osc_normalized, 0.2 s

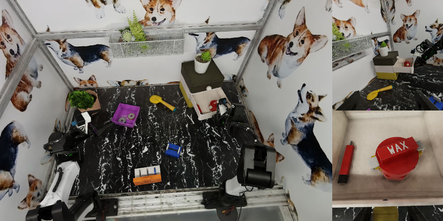R 408 -343 103, 72 16 -67, 20 -98 -2, 49. L 295 200 333, 53 -84 15, -82 -55 -17, 76. Camera -110 -26 954, 56 -3 -83, -6 -100 -1

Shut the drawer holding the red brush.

[0.166, 0.031, 0.013, 0.034, -0.180, -0.012, -0.07, 0.000, 0.000, 0.000, 0.000, 0.000, 0.000, -0.63]
